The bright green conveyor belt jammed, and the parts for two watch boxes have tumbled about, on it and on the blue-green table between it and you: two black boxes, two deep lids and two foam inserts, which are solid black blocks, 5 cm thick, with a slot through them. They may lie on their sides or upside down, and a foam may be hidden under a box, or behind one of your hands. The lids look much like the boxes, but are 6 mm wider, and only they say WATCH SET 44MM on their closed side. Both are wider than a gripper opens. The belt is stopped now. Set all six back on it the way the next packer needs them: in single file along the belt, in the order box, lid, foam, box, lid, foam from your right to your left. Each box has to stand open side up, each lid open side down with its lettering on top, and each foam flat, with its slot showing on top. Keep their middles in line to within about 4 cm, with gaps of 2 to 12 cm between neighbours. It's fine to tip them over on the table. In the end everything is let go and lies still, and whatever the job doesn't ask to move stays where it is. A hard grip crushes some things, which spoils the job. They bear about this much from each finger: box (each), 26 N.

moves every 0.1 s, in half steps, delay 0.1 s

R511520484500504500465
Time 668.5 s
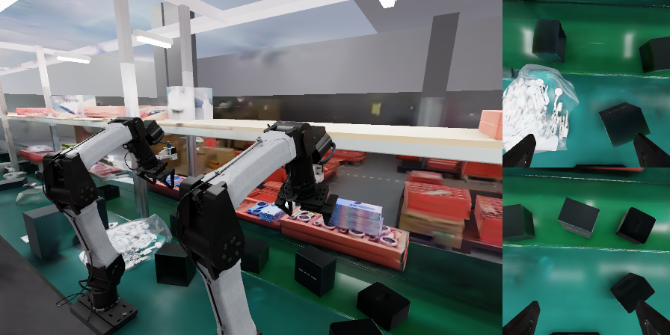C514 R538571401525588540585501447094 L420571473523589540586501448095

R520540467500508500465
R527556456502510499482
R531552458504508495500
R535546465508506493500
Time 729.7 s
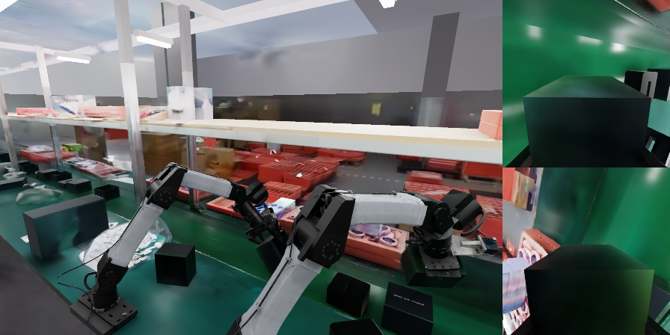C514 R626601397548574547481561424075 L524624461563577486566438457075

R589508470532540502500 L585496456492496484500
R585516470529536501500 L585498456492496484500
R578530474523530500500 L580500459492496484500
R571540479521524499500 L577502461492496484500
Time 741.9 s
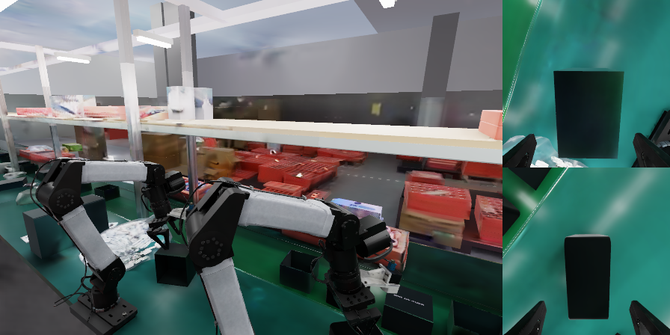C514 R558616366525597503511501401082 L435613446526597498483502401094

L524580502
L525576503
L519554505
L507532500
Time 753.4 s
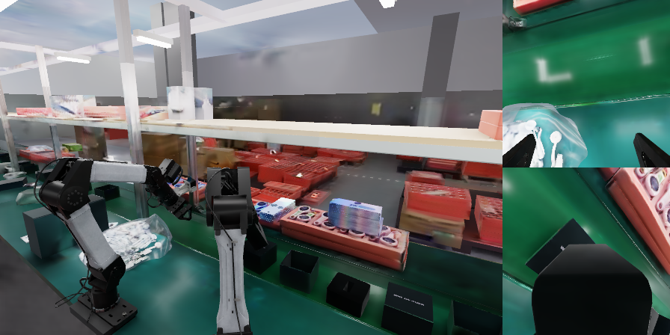C514 R500609467539579548587452509048 L429603488522581555579518442095

R448494580500464481500 L430476495460460484500
R447496578500464481500 L430474495462460483500
R445496579499464482500 L454482486469472488500
R444498578499462482500 L480492475478486494500
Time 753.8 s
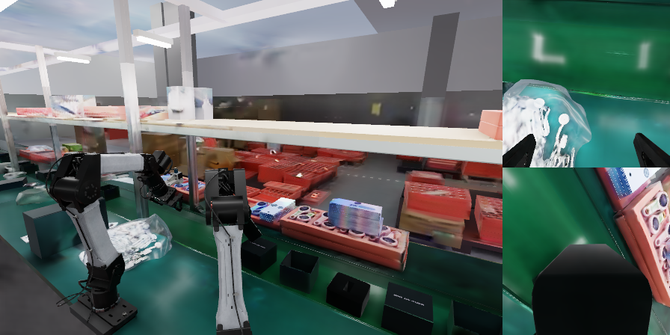C514 R493608480536576554580445525048 L416599493517586548591504459095

R445504575497462483500 L499500468485496498500
R445512568495462484500 L504498472489500497500
R447528560494462485500 L504494479492500498500
R449540551494460485500 L503494482493500500500
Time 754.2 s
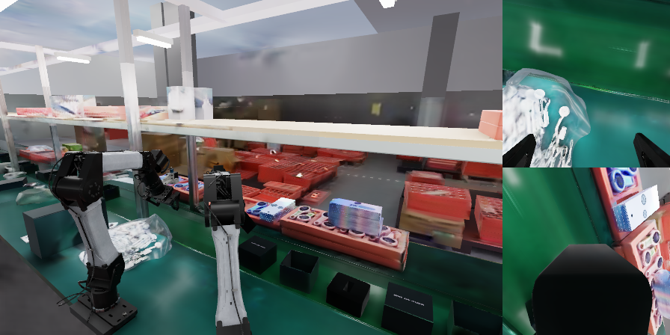C514 R487609492532574560570439538048 L416600490518588544592501460095

R453556542494460485500 L502492485
R456562543496460486500 L502494492
R457568542499462487500 L501496495
R460572538500464488500 L499496498
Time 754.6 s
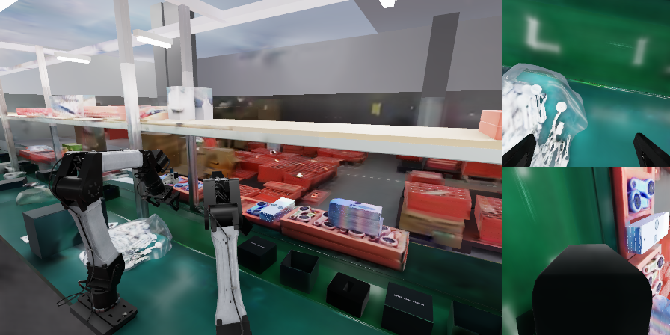C514 R483617497526574561557437553048 L416599489518589541592500460095

R466560525500472493500 L500496500
R469556518501476495500 L499496503
R473550516502480496500 L499496503
R475546517503484498500
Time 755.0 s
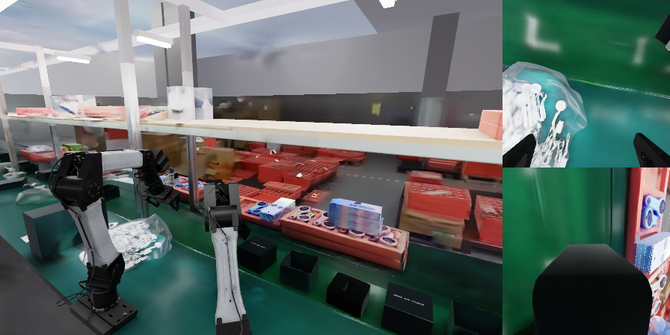C514 R481625500522574563548435559048 L416599488518589541592500460095

R476544514502488499500
R480542510502490499500
R482538506502492499500
R483538503500494500500
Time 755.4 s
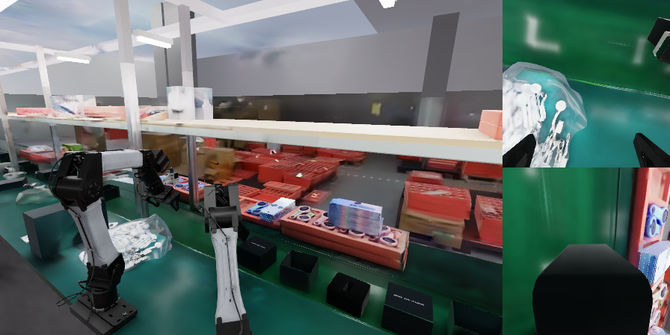C514 R480629502521574564544434561048 L416599488518589541592500460095

R483538503
R483538503
R484540500501496502500
R484536500
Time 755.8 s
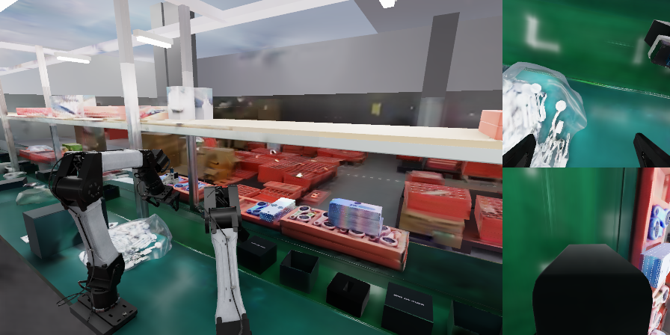C514 R480632502521573565543434561048 L416599488518589541592500460095

R483530499
R484522500
R484518500
R485520498
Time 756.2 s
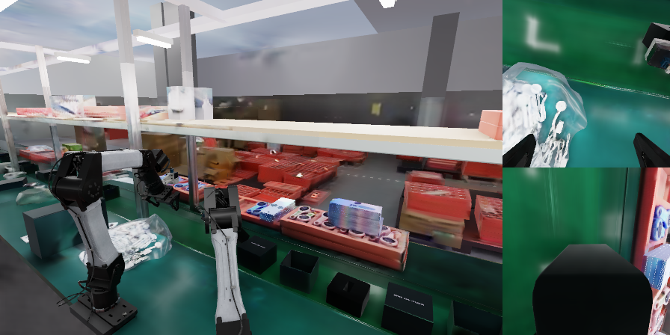C514 R480633502520573565543434561048 L416599488518589542592500460095

R485520498
R485518498
R488512500
R493506500
